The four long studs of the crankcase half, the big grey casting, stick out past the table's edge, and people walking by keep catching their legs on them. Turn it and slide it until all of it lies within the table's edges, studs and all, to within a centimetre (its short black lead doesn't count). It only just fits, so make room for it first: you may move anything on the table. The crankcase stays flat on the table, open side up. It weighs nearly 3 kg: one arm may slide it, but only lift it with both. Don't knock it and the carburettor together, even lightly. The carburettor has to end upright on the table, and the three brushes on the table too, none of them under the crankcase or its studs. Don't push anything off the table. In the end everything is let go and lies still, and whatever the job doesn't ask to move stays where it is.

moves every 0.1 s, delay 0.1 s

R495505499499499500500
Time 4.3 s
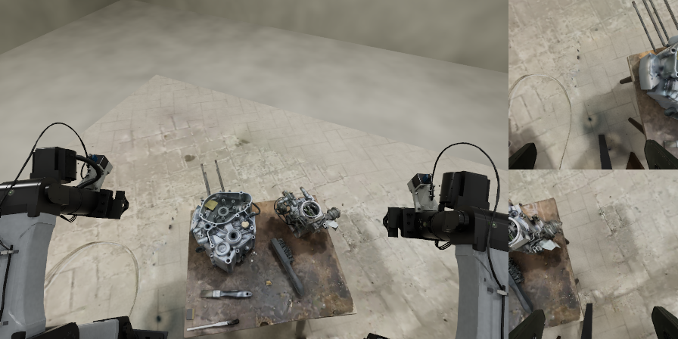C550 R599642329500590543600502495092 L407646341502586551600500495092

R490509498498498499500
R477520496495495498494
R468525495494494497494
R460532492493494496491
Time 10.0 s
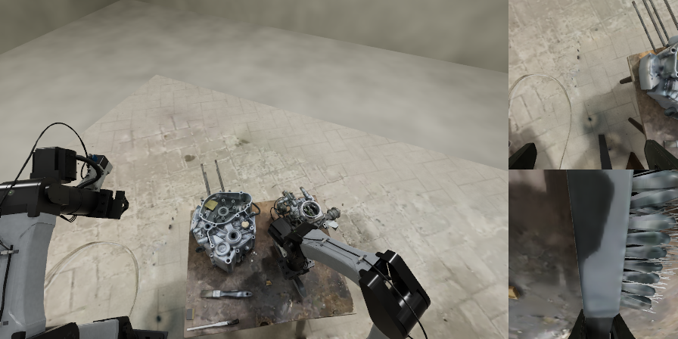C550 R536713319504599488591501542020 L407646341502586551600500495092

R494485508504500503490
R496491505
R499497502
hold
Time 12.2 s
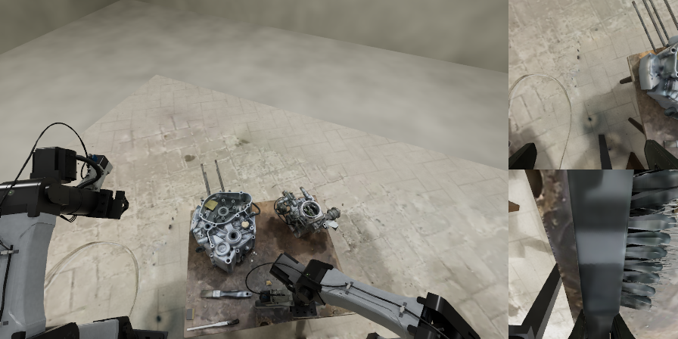C550 R537709294506600498494502600020 L407646341502586551600500495092

R507525492498494496490
R508521493497496496490
R509518492496497495490
R509515493497497495490
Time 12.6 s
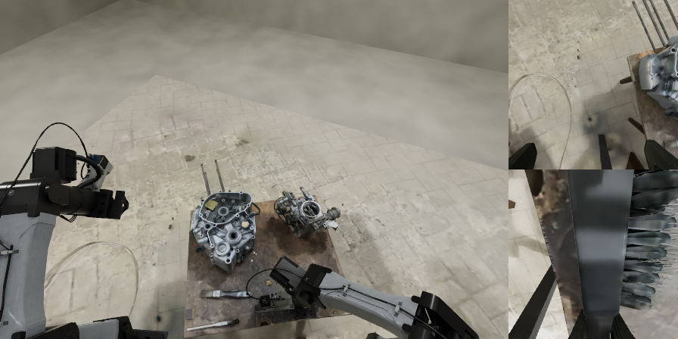C550 R537712294505600500490501599020 L407646341502586551600500495092

R508514494497498496490
R508514494497498496490
R509513493497498495490
R507510494497498496490
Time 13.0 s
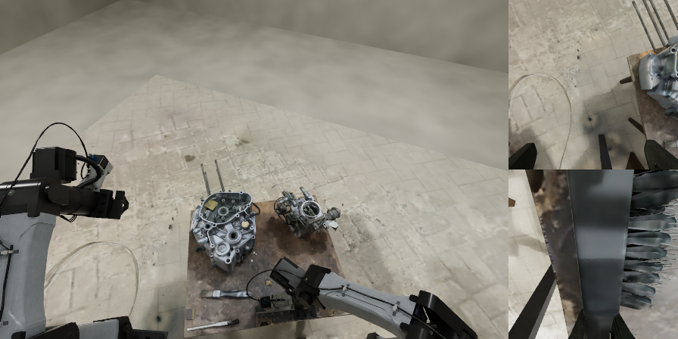C550 R538714293506600499489502599020 L407646341502586551600500495092

R504505497
R502503499
R501502499
hold
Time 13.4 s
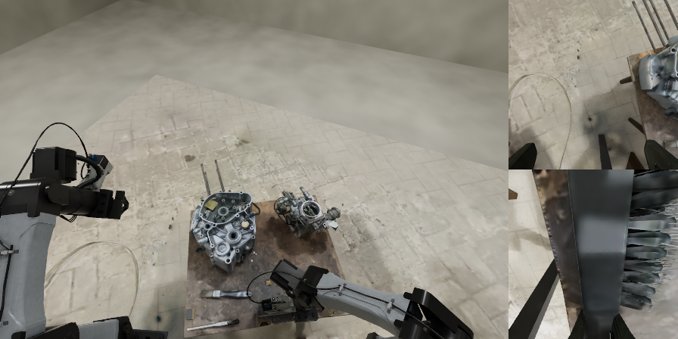C550 R539716292509600497487504599020 L407646341502586551600500495092

hold
hold
R499500500500501500527
R500500500500501500527
R500500500500501500520
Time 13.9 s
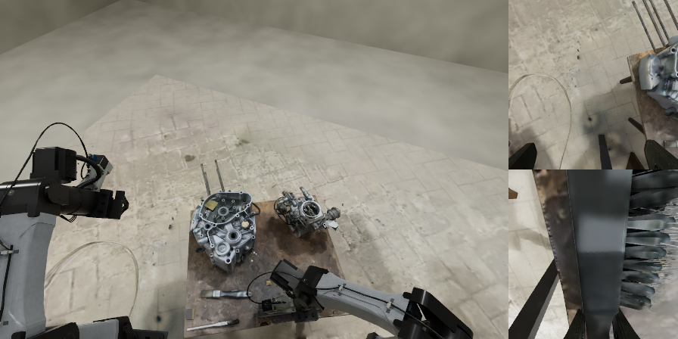C550 R539716292509600497487504599035 L407646341502586551600500495092

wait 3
R500493500
R500486500
R498468503
R494450509502502503500
